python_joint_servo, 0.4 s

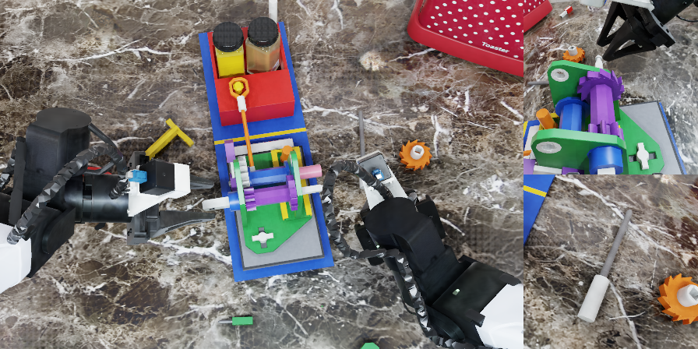R joints 43 67 21 2 29 3, 267 -165 70, 78 8 -61, 31 -91 28, 29. L joints -17 76 35 -3 59 47, 237 76 147, 8 -94 -34, -99 -5 -10, 38. Camera 1 -2 853, 36 1 -93, 0 -100 -1
right.servo_j([0.743, 1.165, 0.368, 0.041, 0.498, 0.058])
right.gripper.move(0.029)
left.servo_j([-0.303, 1.330, 0.608, -0.047, 1.035, 0.822])
left.gripper.move(0.038)

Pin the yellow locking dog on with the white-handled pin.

right.servo_j([0.926, 1.348, 0.353, 0.183, 0.771, 0.635])
left.servo_j([-0.243, 1.320, 0.621, -0.223, 0.951, 0.836])
left.gripper.move(0.039)
